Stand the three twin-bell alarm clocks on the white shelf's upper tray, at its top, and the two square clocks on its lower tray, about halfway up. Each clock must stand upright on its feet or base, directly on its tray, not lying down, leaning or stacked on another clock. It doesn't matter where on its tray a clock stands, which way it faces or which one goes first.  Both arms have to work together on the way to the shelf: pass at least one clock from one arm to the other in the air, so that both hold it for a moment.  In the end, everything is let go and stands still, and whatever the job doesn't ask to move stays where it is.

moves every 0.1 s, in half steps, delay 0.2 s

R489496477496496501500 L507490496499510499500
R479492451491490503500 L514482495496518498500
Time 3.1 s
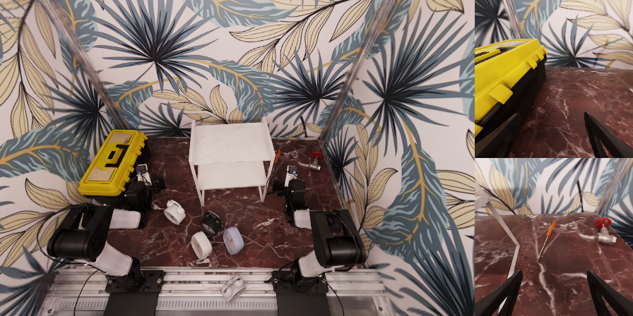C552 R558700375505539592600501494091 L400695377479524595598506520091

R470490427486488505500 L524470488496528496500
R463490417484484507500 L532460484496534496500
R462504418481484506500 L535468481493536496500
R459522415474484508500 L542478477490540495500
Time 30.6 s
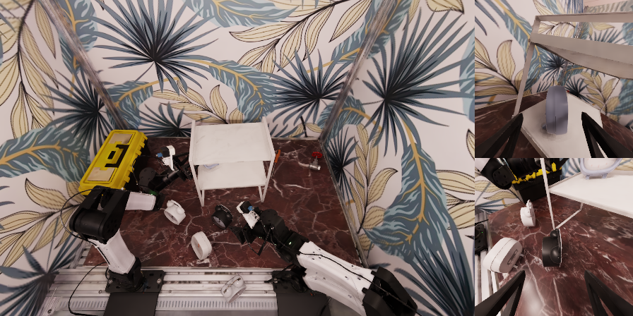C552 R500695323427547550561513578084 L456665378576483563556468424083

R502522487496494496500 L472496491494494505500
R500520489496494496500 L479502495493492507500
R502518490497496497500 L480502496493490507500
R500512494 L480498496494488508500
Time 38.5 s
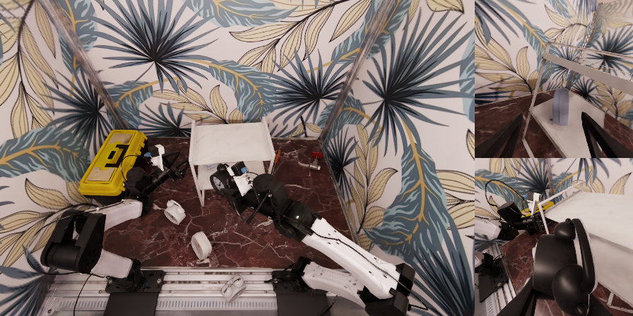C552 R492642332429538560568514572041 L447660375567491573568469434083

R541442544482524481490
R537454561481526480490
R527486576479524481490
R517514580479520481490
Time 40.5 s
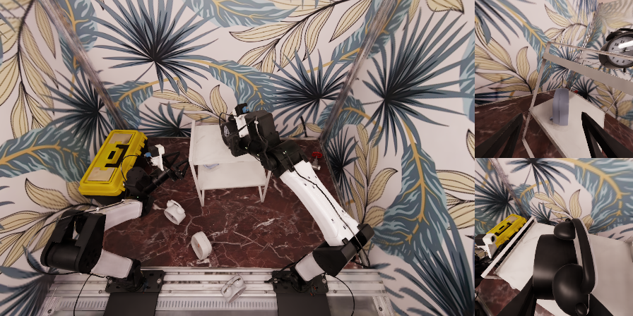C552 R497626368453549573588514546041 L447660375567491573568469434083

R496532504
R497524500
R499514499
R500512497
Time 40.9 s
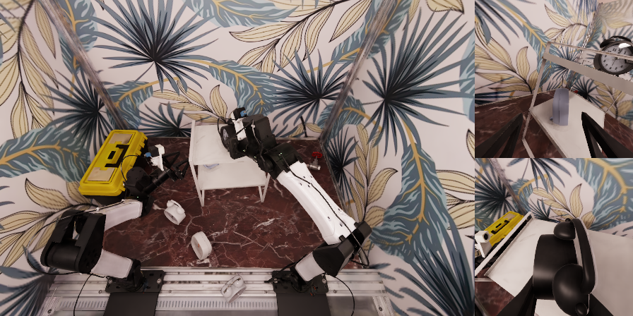C552 R496631370454550573588514546041 L447660375567491573568469434083

R500512497
R502512496
R500512497
R500510497
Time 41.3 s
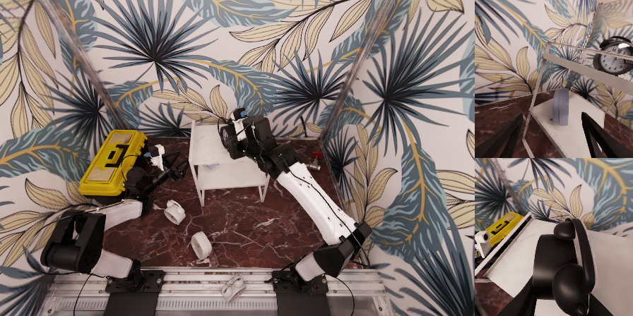C552 R496631370453549573588514546041 L447660375567491573568469434083

R500510497
R500510497
R500510497
R500510497
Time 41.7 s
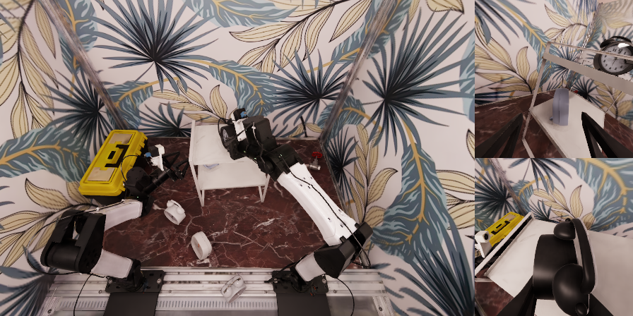C552 R496631370453549573587514547041 L447660375567491573568469434083

R500510497
R500510497
R501510499
R501510499
R499504499496498498528
R499498499496500498528
R500498500496500498521
R500490503
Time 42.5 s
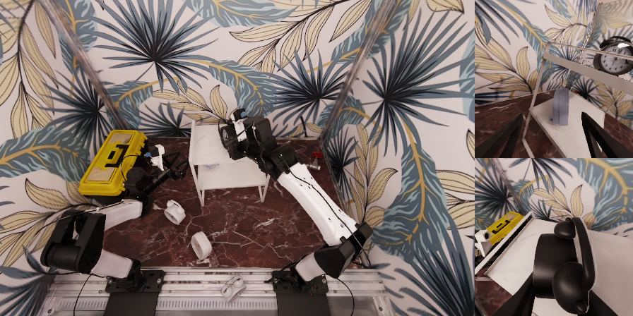C552 R496632369453551572587514547067 L447660375567491573568469434083

R498486507
R497486508
R497486508
R497486508
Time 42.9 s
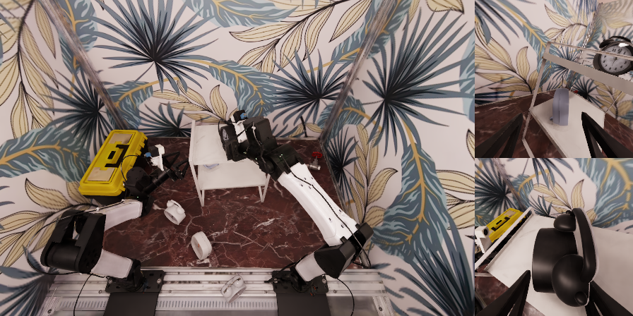C552 R496632368453552571587514547068 L447660375567491573568469434083

R497490508
R497500508
R497506508
R500504506
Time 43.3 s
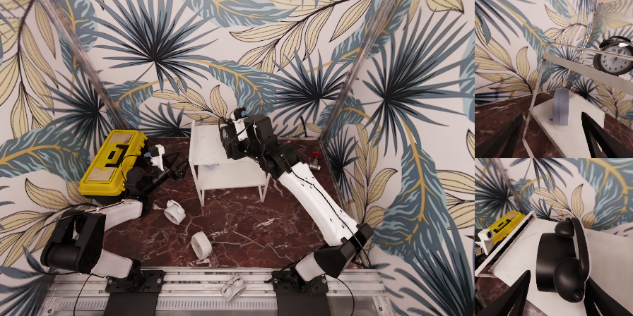C552 R496630368452551572587514548068 L447660375567491573568469434083

hold
R501494501
R501494499
R500496500
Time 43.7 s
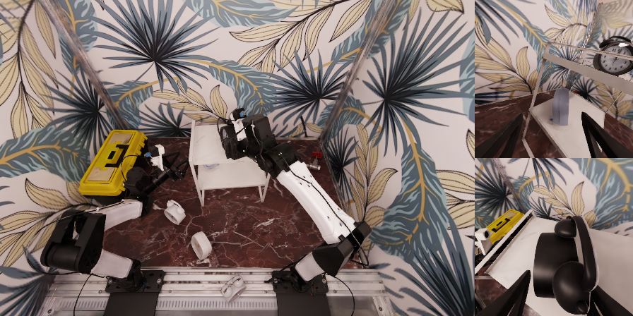C552 R495631369453551572587514547068 L447660375567491573568469434083

hold
hold
R508492488500500500509
R515482475501500501509
R527472453500500500511
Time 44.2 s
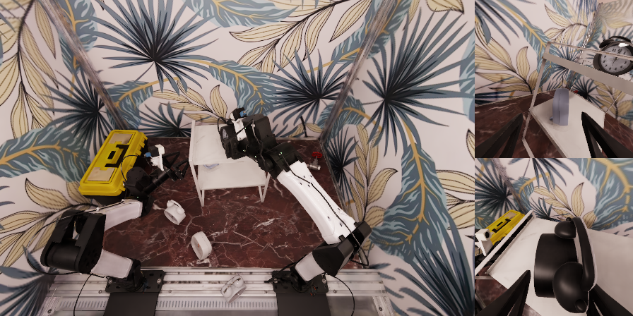C552 R495631369453551572587514547072 L447660375567491573568469434083

R539458433501500501507
R541458415499498499505
R537466408496496498500
R516500406485494492500
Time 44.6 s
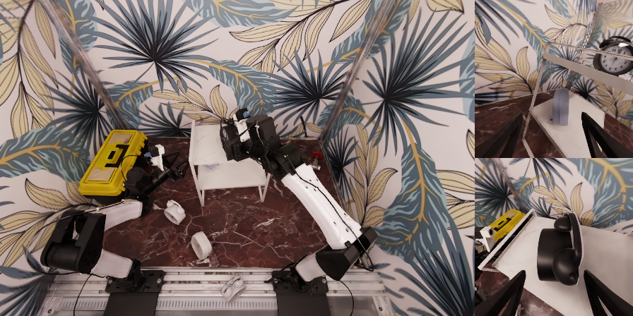C552 R499628364453551572587514547083 L447660375567491573568469434083

R500532407475490488500
R498544428475494488500
R495558433471494486500
R492562433469494485500
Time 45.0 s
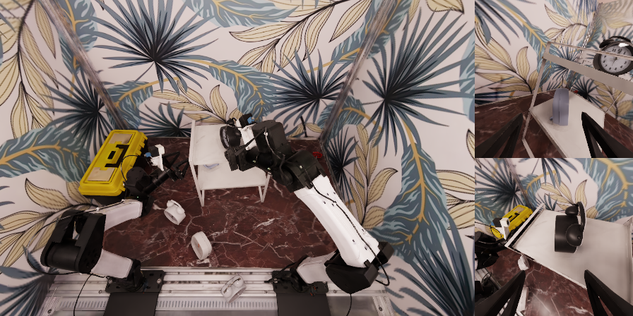C552 R499626350450557565584515551083 L447660375567491573568469434083

R488562434469492485500
R483572434468490483500
R479580440467490482500
R475584444467490482500
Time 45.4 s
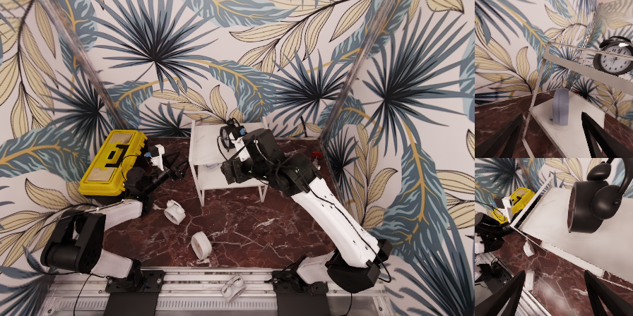C552 R497632342450566556583517553083 L447660375567491573568469434083

R471596445462490480500
R468600445461490479500
R471594445462488480500
R471594445462488480500
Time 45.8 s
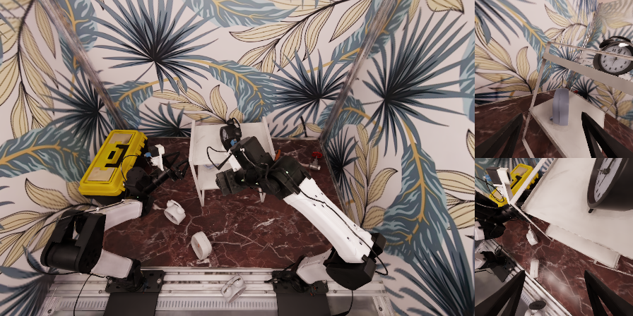C552 R492642334453577543581519555083 L447660375567491573568469434083

R469596444461488479500
R471590445462488480500
R469594444462488480500
R472596441461488479500
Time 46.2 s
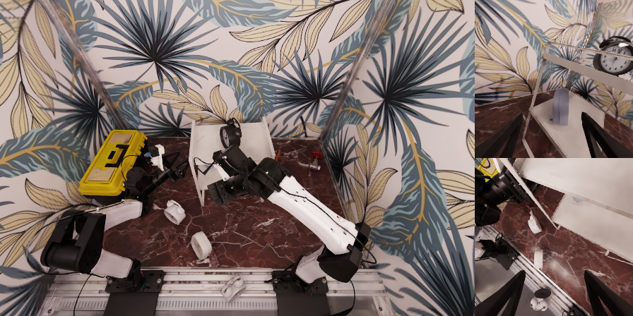C552 R486652329456585530580522556083 L447660375567491573568469434083

R475590444464488479500
R472592444462488480500
R474594442461488479500
R476590445462488480500
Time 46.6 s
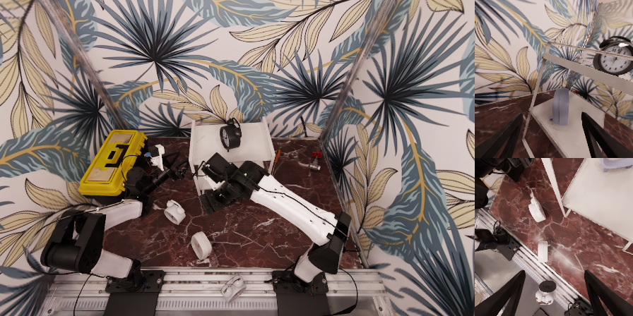C552 R479664323462592512578525557083 L447660375567491573568469434083

R477590443462488480500
R481586444462488480500
R482578446465488480500
R489564453471490483500
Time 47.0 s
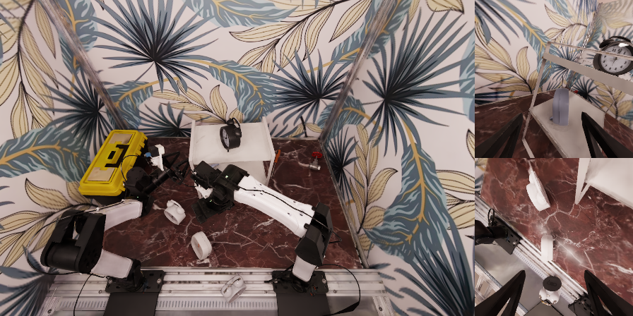C552 R474675319467594498577528557083 L447660375567491573568469434083

R493550457476492486500
R499538460479492489500
R498534463479494489500
R498536466481494488500
